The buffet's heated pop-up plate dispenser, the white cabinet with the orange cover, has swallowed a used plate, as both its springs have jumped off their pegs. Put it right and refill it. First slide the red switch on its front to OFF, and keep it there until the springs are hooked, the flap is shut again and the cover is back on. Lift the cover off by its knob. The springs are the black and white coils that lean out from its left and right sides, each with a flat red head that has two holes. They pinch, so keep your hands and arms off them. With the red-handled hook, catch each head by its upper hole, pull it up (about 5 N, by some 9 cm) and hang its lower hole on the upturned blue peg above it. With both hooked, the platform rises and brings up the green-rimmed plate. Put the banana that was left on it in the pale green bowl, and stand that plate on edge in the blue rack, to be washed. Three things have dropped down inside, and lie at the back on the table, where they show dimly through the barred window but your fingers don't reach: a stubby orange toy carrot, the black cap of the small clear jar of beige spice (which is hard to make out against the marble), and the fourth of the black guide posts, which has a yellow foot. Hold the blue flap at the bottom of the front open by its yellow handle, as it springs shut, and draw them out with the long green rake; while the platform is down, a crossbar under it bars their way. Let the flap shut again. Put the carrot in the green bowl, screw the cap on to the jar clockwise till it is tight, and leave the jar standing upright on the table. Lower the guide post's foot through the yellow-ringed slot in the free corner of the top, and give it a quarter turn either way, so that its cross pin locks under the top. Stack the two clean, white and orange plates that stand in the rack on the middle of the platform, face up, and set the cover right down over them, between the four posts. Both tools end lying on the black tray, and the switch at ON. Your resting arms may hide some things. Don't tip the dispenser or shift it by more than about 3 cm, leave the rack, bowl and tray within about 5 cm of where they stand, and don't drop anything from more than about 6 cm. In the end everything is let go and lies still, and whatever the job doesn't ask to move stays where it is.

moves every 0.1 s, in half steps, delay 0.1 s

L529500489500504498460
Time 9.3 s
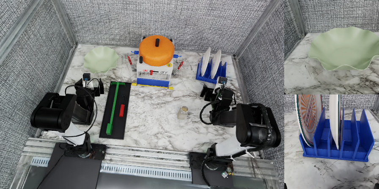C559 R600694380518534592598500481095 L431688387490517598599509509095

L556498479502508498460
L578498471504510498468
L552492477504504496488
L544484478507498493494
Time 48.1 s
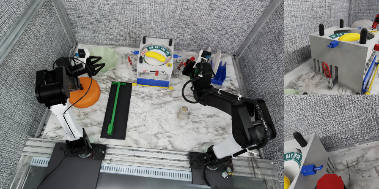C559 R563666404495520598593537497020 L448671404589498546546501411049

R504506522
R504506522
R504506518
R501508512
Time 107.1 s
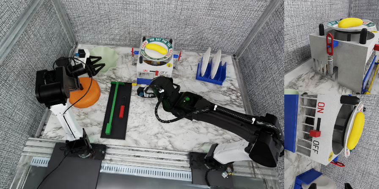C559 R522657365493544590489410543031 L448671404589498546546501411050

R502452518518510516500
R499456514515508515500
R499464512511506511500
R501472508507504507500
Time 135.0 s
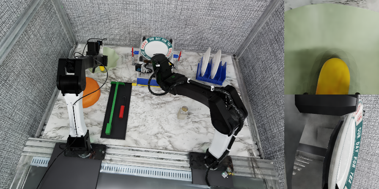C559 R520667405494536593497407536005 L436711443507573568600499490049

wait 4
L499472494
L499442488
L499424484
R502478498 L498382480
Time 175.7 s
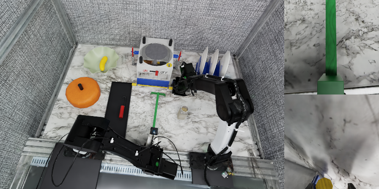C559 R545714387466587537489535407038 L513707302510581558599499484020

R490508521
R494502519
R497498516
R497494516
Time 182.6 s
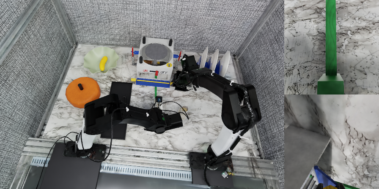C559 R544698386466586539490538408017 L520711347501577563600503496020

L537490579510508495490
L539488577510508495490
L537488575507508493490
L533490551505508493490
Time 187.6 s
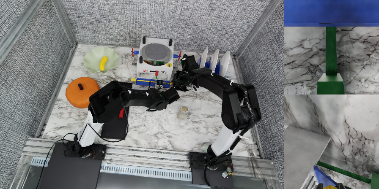C559 R544698386466586539489537408017 L521713367502582557599505490020

L487478443499500492490
L489478443501500492490
L490480439501500492490
L490480435501498492490
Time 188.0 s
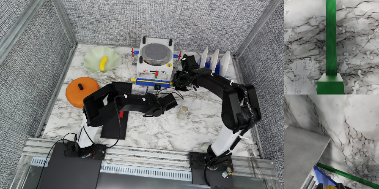C559 R544698386466586539489537408017 L517713358503583556599504488020

L490480435501498492490
L488480435501496494490
L488478435501494494490
L486478437502494496490
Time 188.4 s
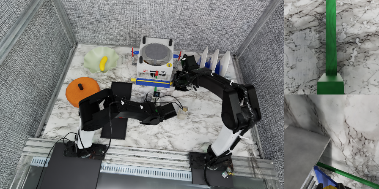C559 R544698386466586539489537408017 L517713347506583556599503486020

L484478435502494496490
L482478437502494498490
L482478437502492498490
L484478437502492498490
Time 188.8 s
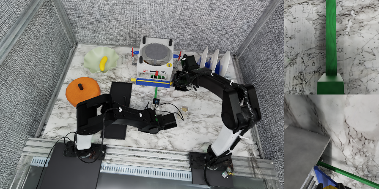C559 R544698386466586539489537408017 L516713337507583555599502486020

L482478437502492498490
L480478438502492498490
L480476440502490500490
L478476440502490500490
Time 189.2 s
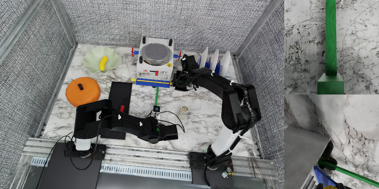C559 R544698386466586539489537408017 L516712326507584554599500486020

L480474438502492500490
L482472435500494498490
L484468435498496498490
L486464433
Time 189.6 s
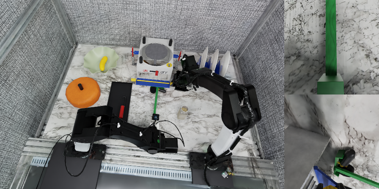C559 R544698386466586539489537408017 L514712316506584554599502485020

L486464431496498496490
L483468429496500496490
L478472430496500498490
L476476430498502498490
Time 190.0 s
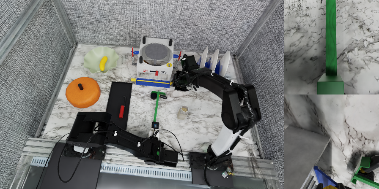C559 R544698386466586539489537408017 L513710305509584554598501482020

L476476434
L477478442498500498490
L480478454
L483478471
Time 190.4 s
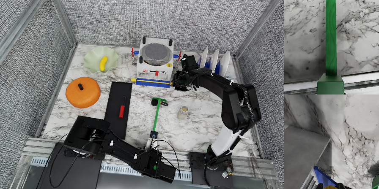C559 R544698386466586539489537408017 L511710295511584553598500479020

L484478475498496500490
L484480477
L484480475498500502490
L486480475
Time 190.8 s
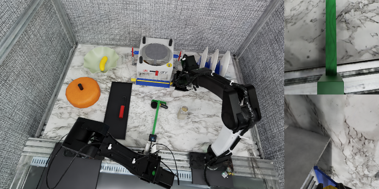C559 R544698386466586539489537408017 L510710292512584553598499478020

L486482477
L486482477
L484484479500500502490
L485484485
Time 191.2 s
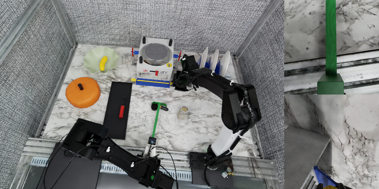C559 R544698386466586539489537408017 L510709289514584552597498477020

L485486491
L488486497
L488486497
L488486497
L488486497
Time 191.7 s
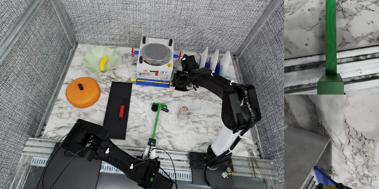C559 R544698386466586539489537408017 L510709288514584552597498477020

L488486497
L492490499
L494492501
L498494500
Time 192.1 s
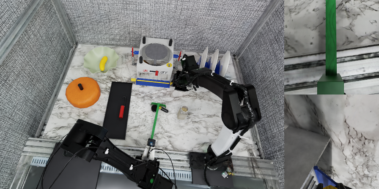C559 R544698386466586539489537408017 L508708288511584553597501478020

L500494500
L502496498
hold
hold
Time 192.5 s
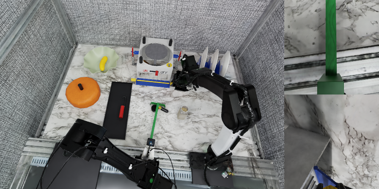C559 R544698386466586539489537408017 L508707288512584553598500478020

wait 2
L510500519504496500490
L518498541508494499490
L508498562514492497490
L495500581518492498490
L472502587516496501490
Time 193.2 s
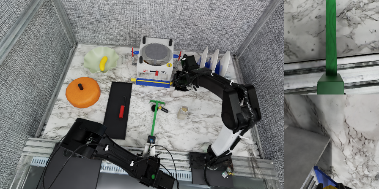C559 R544698386466586539489537408017 L509707293510583555599499483020

L454500587512498501490
L468498563510502499490
L480500562508502497490
L488506567508502499490
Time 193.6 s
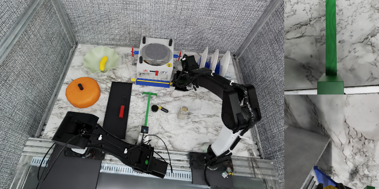C559 R544698386466586539489537408017 L502706303509582556599499485020

L498512585508498501490
L512512591510498501490
L526514592512502499490
L529518594516504501490
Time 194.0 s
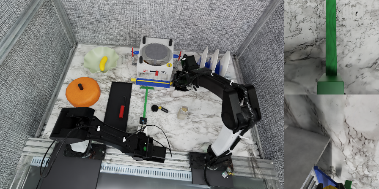C559 R544698386466586539489537408017 L503707315507582557600498490020

L521518570514506503490
L517516573514506505490
L513516581512506505490
L506516570512504505490
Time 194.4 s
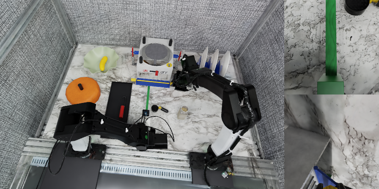C559 R544698386466586539488537408017 L505708324507582557599498489020

L506512588514504505490
L517504615520500500490
L520498613524500498490
R501504492 L526488634534500495490
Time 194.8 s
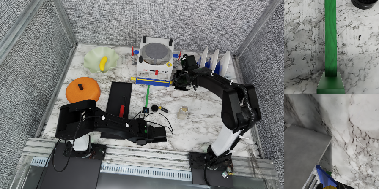C559 R543698388466584542487539409017 L503712327504587549599503487020

R503504484496494496490 L532480652539498490490
R504506480494494497490 L535474641541498488490
R504506474492492497490 L539464659549496483490
R503504470490492497490 L544456651553494481490
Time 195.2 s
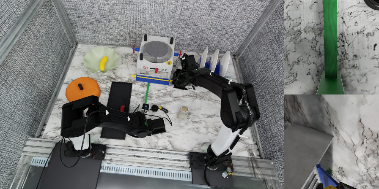C559 R543698391467583544485542410017 L501715330501590544599507484020

R503504468490492497490 L543456645554494481490
R501504466490492497490 L545454638556492481490
R503504466488492497490 L545454637556490479490
R503504464488492497490 L544454635556490479490
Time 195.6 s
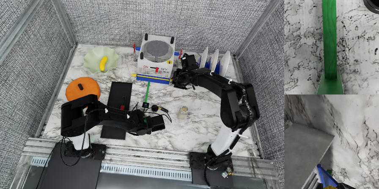C559 R544698391467583545485543411017 L501715332501590543598506483020

R503504464488492497490 L544454635556490479490
R503504464488492497490 L544454635556490479490
R503504464488492497490 L544454635556490479490
R503504464488492497490 L544454635556490479490
R503504464488492497490 L544454635556490479490
R503504464488492497490 L544454635556490479490
R503504464488492497490 L544454635556490479490
R503504464488492497490 L544454635556490479490
R503504464488492497490 L500500500500500500490
R503504464488492497490
R503504464488492497490 L502500496
R503504464488492497490 L504498500
R502502474488494497490 L501494494497498494490
R503502484488498497490 L501490490491500489490
R501500494488500497490 L499486484489500487490
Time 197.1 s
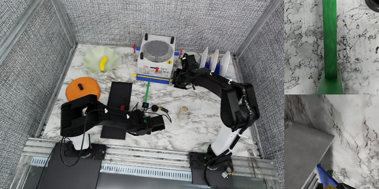C559 R544698391467583545485542411017 L501714331502591541598505483020

R502502500488502497490 L492488479487500489490
R502504498490502499490 L486494475489502495490
R502506496494502499490 L479500472490502499490
R502506496 L477502472490500501490
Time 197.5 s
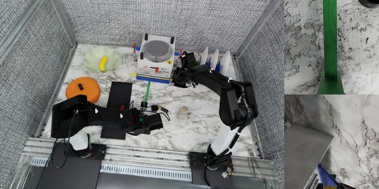C559 R544697392468585542485539409017 L500710328508593537598499482020

R502506496 L479502472492500501490
R502506496 L482504476494500503490
R502506498 L486508483
R502506498 L487508485496500502490
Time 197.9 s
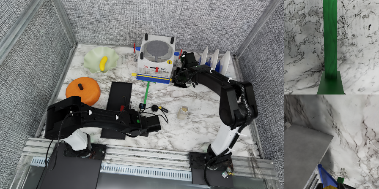C559 R544697392468585542485539409017 L498709324507594534598499482020

R502506498 L487508487494500501490
R502504498 L487504485
R502504498 L486504483
L489506487
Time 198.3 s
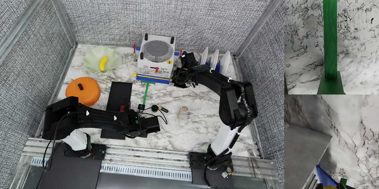C559 R544698391467585541485538409017 L497708322508594533598498481020

L491510491
L492512497
L494514499
L496514498
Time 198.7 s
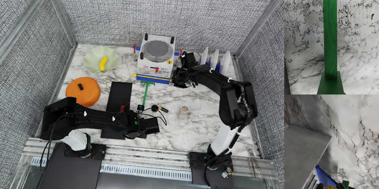C559 R544698391467585541484538409017 L496707321507594532598499481020

L496512498
L498510498
L502506500
L504504502
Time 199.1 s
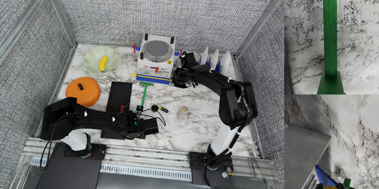C559 R544698391467585541484538409017 L495709321506595531598500482020

L506500501
L504502502
hold
hold
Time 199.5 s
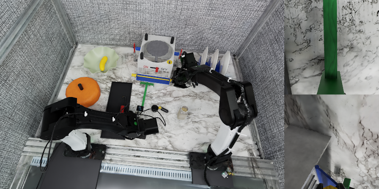C559 R544698391467585541484538409017 L496709321507595532598499482020

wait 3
L503504510
L508506521498500504490
L515506531
L522502538
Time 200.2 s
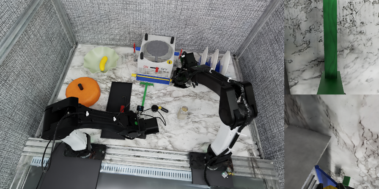C559 R544698391468585541484538409017 L495711322504595531599501483020

L530492541
L532490543
L528490548502504498490
L527492550
